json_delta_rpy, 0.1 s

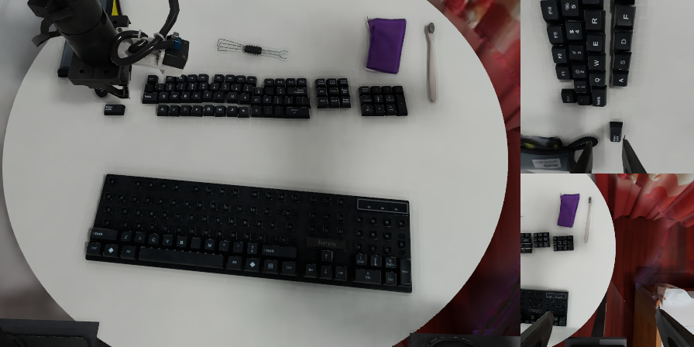R 280 -354 295, 45 2 -89, -1 -100 -3, 92. L 384 212 62, 7 -2 -100, -100 -2 -7, 25. Camera 26 -13 535, 42 3 -91, 3 -100 -2

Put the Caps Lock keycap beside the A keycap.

{"left": {"position": {"x": -0.1, "y": 5.6, "z": -1.4}, "rotation": {"roll": 0.1, "pitch": 0.2, "yaw": 0.1}, "grip": 0.26}}
